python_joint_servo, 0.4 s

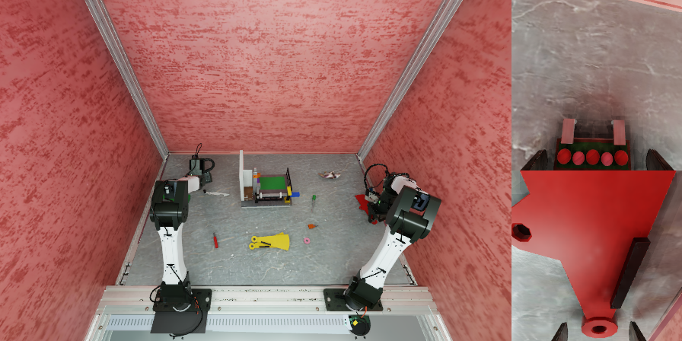R joints -30 124 91 -65 6 -34, 315 -504 19, -18 -1 -98, 9 -100 0, 46. L joints 0 127 81 0 -12 -11, 557 337 27, 68 20 -71, 28 -96 -1, 71. Camera -126 56 892, 64 -1 -77, 0 -100 1
right.servo_j([-0.517, 2.173, 1.595, -1.142, 0.099, -0.602])
right.gripper.move(0.046)
left.servo_j([-0.003, 2.218, 1.406, 0.007, -0.201, -0.201])
left.gripper.move(0.071)

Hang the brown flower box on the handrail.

right.servo_j([-0.517, 2.175, 1.579, -1.120, 0.101, -0.600])
right.gripper.move(0.047)
left.servo_j([-0.001, 2.231, 1.409, 0.023, -0.202, -0.201])
left.gripper.move(0.072)
